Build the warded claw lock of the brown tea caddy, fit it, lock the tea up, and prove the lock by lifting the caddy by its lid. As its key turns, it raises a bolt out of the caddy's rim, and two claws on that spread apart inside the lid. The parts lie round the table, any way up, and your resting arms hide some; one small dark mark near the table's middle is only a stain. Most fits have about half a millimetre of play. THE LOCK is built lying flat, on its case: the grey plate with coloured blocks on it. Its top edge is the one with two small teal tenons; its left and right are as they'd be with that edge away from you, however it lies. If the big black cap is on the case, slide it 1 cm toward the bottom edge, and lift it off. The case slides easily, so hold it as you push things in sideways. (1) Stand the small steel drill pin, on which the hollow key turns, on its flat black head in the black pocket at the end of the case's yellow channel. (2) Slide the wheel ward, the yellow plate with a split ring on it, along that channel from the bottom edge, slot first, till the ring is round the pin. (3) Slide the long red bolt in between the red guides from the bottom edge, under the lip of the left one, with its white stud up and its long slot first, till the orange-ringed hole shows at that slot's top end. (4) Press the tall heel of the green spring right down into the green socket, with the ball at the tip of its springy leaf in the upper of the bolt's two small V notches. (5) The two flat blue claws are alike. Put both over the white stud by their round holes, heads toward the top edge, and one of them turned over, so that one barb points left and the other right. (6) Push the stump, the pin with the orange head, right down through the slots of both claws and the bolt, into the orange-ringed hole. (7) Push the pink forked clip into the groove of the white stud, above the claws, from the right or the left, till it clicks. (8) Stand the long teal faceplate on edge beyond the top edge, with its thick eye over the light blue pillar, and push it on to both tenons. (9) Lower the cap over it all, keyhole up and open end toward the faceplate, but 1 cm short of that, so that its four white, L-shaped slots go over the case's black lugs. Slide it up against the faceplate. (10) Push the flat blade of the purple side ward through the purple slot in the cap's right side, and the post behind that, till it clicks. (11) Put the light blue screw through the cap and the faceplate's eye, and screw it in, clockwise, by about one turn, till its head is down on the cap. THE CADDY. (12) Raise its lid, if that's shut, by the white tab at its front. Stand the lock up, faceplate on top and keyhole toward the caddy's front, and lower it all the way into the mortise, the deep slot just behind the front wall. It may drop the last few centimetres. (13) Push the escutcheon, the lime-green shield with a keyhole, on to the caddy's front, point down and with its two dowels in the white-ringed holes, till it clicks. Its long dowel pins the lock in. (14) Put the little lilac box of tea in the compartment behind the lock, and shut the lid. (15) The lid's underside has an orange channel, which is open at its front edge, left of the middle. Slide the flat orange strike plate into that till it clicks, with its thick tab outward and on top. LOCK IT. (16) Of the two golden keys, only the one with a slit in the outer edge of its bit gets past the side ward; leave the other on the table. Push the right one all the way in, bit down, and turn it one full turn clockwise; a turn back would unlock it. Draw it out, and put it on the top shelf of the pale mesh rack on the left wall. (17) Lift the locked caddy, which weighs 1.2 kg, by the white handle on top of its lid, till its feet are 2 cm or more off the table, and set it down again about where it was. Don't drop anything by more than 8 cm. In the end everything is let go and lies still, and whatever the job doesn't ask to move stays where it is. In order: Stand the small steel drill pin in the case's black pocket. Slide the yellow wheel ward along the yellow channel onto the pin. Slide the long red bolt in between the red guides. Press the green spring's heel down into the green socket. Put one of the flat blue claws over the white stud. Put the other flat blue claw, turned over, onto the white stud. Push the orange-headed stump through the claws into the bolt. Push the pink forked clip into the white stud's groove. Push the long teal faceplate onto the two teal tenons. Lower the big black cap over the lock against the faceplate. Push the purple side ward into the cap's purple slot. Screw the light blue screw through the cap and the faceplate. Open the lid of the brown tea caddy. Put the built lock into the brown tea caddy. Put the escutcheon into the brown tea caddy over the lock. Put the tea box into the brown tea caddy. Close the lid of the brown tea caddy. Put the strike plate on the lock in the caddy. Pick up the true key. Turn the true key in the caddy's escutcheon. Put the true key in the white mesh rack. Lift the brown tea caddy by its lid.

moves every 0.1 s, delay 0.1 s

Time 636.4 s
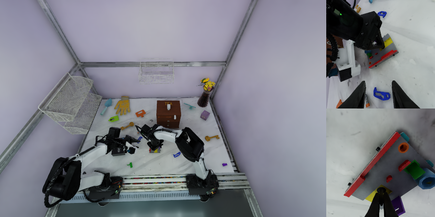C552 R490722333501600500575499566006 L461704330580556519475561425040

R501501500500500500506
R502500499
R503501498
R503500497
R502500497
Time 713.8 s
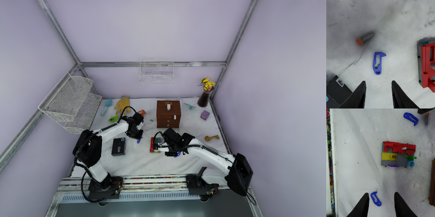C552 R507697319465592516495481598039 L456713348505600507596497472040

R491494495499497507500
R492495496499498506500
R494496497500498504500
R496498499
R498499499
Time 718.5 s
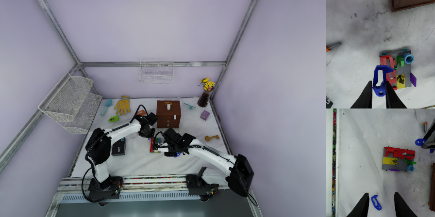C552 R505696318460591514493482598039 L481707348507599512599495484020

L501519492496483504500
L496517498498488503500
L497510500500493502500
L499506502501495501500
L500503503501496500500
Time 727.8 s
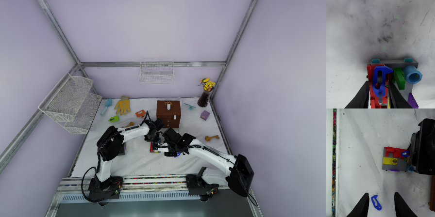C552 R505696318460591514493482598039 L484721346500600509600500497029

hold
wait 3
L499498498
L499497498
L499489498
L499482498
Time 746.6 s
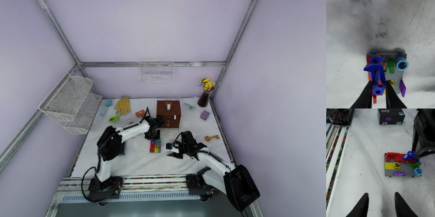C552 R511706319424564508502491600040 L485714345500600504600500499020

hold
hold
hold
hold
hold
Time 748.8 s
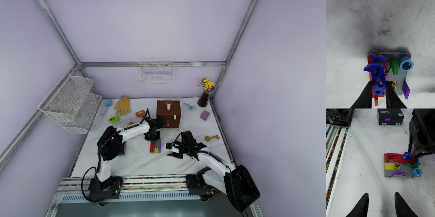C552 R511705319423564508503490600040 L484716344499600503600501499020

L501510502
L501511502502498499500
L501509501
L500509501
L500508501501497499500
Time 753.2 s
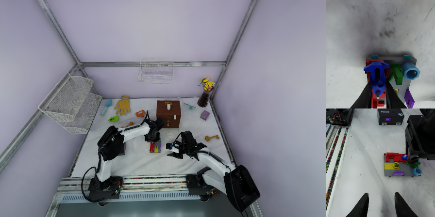C552 R511705319423564508503491600040 L484720344499600505600501502020

hold
hold
hold
L501499501
L501499501
L501499502
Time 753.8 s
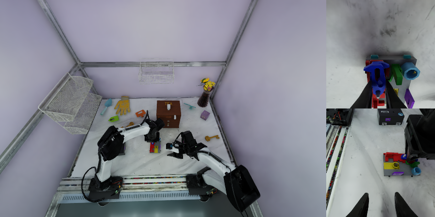C552 R511705319423564508503491600040 L484720344499600504600501502020

L501499502
L502499502
L502499501
L502499501
L501499502
L501499502
L501499502501501500514
L501499501501501500511
L501499502501500499507
L501499502
L501499502
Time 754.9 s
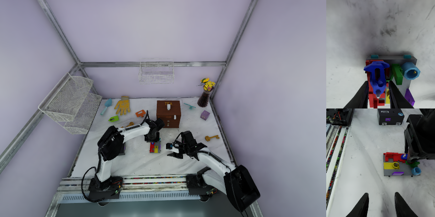C552 R511705319423564508503491600040 L484720344499600504600501502031

L502499501
hold
hold
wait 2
L501500501
L500498501
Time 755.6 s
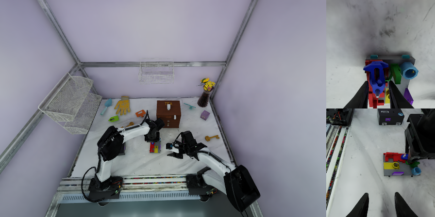C552 R511705319423564508503491600040 L484720344500600505600500502031

L500494500
L500489500
L499473500500501501500
L496459500
L470463505499512503500
L442475508497522506500
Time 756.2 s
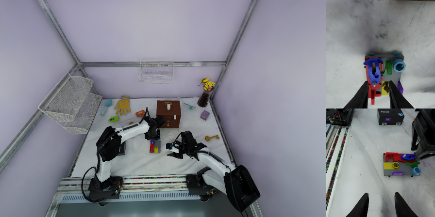C552 R511705319423564508503491600040 L485711346502600507600498501031

L424493512495533509500
L420508514494540511500
L435516513493547511500
L448516512493551510500
L462513514494553509500
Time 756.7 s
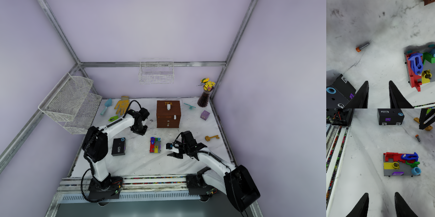C552 R511705319423564508503491600040 L460706353499600506594503466031

L470514514493553509500
L483515515492552508500
L493517518490551508500
L506518518490548507500
L513518514490546507500
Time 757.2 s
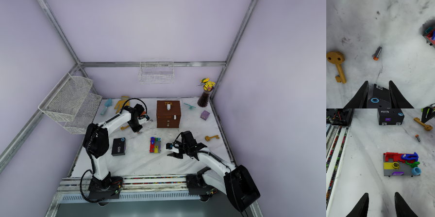C552 R511705319423564508503491600040 L454708363495600505553507415031

L513516507490536506500
L511515501490528506500
L506514495491517505500
L500514492492510504500
L496515491493505504500
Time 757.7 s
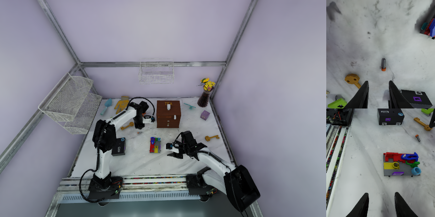C552 R511705319423564508503491600040 L459708367494600504524505403031

L496514492493503504500
L497514493494502503500
L497514493494501503500
L498513494495501503500
L498509496496500502500
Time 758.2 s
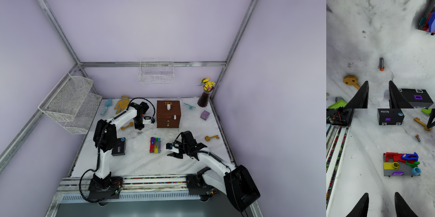C552 R511705319423564508503491600040 L458710366492600501521503402031

L499505497
hold
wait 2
L500509501
L500518502501498499500
L500518502
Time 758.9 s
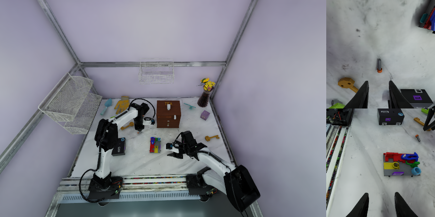C552 R511705319423564508503491600040 L458713365490599498521500402031

L499522502
L500521504
L500522504
L500519504
L500516504
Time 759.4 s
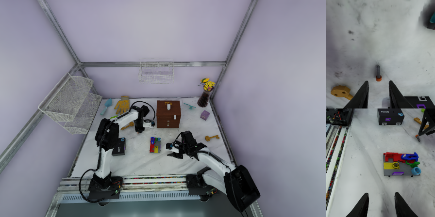C552 R511705319423564508503491600040 L457719364490599498521500402031

L500514504
L499515503
L499516502
L498516502
L498515502
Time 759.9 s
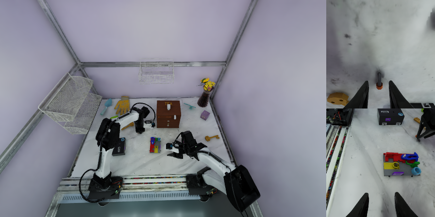C552 R511705319423564508503491600040 L458723364490600498521500402031

L498511502
L498509502
L498507502501498500494
L498507502501498500494
L498507501500498500488
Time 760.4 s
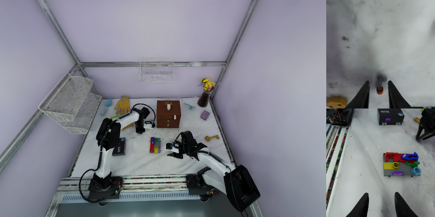C552 R511705319423564508503491600040 L458724365491600499521501402027

L498507501500498500488
L498506501500498500488
L498503501500498500491
L498501501500499500493
L499500501500499500495
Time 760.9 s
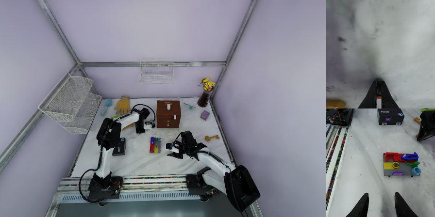C552 R511705319423564508503491600040 L458726365490600498522501402007

L499500501500500500495
L499500501500500500495
L499500501500500500504
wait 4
L500496500
L499492499
L501473496500498499500
L503455492499496498500
L510451478499485491500
L518452465499475485500
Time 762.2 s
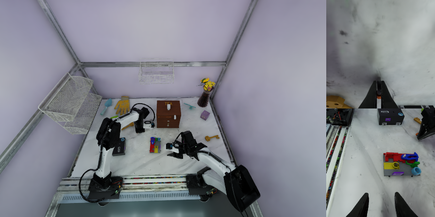C552 R511705319423564508503491600040 L457723364490599497526499403006

L523458453497467481500
L526466451494462479500
L530472455492460478500
L533474460490460477500
R497495500498502496494 L534472465489460477500
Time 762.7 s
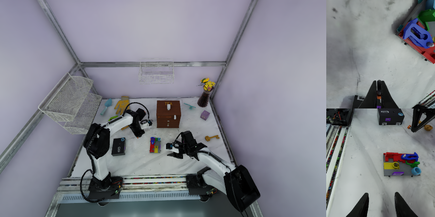C552 R511705319423564508503491600040 L461712347513599490565484426006

R495490500497505492494 L535470468487460477500
R489478501495512483500 L535469469485461478500
R485467505495520475500 L535469471482462478500
R484461507498528470500 L534469473479463478500
R490464508501536467500 L533468475477464479500
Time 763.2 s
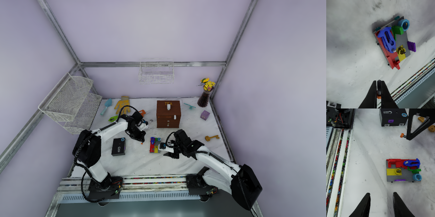C552 R503696316432573508503492600034 L469707338537592485585460466006

R497471510507541469500 L532468479475466479500
R501472513514544472500 L531466482473468480500
R501468516523544480500 L531466485471470480500
R499462520530542488500 L531466486469472481500
R503477529527534493500 L530465488466474482500
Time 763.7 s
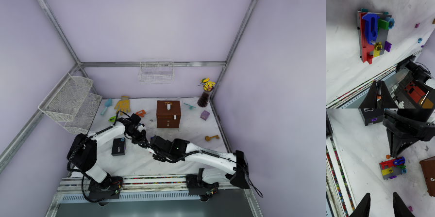C552 R491680312463586536530475592034 L477701331561577479579442519006

R506492538521527497500 L529464490464475482500
R509501537515519498500 L527464494464479483500
R506502530510513499500 L524466497464482485500
R503501520508508500500 L520471499471487487500
R502500515506506500500 L516476500477491490500
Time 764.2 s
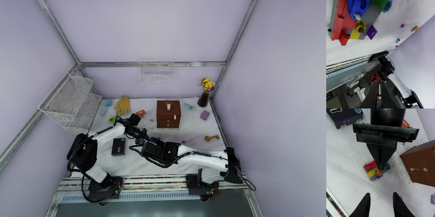C552 R490679318476579557547458578034 L485694330579554472556452567006

R502499512506505500500 L512480500487496492500
R502498512505505500500 L509482499493498493500
R502499512505505500500 L507484499497500494500
R502499511505505499500 L506485499499501494500
R502499509504505499500 L505486498500501495500
